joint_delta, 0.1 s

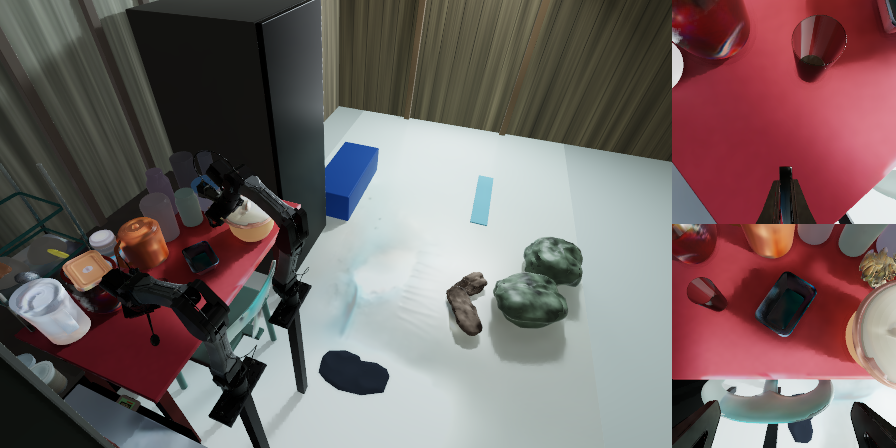R joints -13 76 99 -83 -6 -11, 275 -222 325, 51 -1 -86, 0 -100 1, 92. L joints -3 88 72 -47 16 36, 369 117 171, 43 -29 -85, -65 -75 -7, 8. Camera -483 551 1176, 28 -69 -66, -93 -37 0

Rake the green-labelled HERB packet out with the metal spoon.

L533454468560499403495
